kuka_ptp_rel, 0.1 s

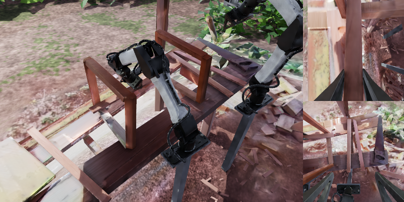R joints -12 77 97 -84 -6 -12, 273 -273 312, 46 1 -89, 2 -100 0, 94. L joints 4 135 101 -52 33 87, 463 170 9, 9 -54 -84, -99 -12 -4, 38. Camera -363 667 814, 59 -42 -69, -58 -82 0

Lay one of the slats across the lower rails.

L: PTP_REL {A1 -0.03, A2 0.05, A3 0.17, A4 -0.14, A5 -0.17, A6 -0.16}
L: GRIP(0.0)
